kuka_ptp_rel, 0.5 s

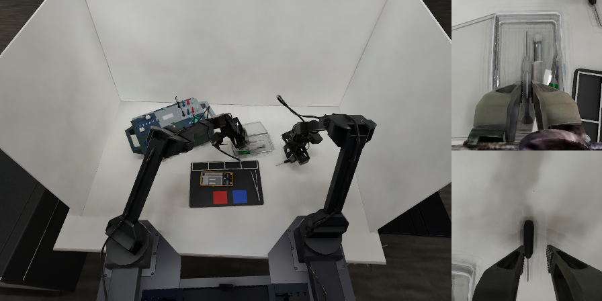R joints -2 25 28 -3 36 71, 359 -299 32, -1 -1 -100, -94 -34 1, 21. L joints -34 49 -18 146 -40 69, 450 -120 46, 9 -51 -85, -99 -14 -2, 9. Camera -193 10 961, 55 -3 -84, -5 -100 0

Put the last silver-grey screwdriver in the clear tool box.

R: GRIP(20.0)
L: PTP_REL {A1 0.01, A2 0.76, A3 0.62, A4 -0.97, A5 1.10, A6 1.28}
L: GRIP(0.0)
